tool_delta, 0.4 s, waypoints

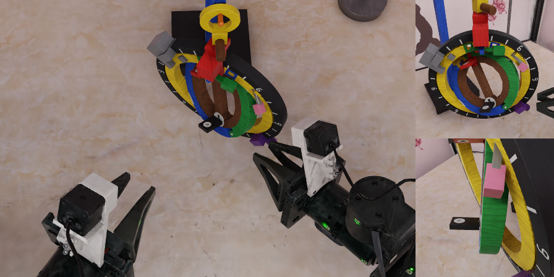R 88 652 245, -65 25 71, 76 22 61, 30. L -82 540 160, 50 16 85, 86 0 -50, 28. Camera 845, 0 92 39, 100 0 0

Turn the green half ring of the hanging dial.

R496503504500503507500 L500500500499500499501
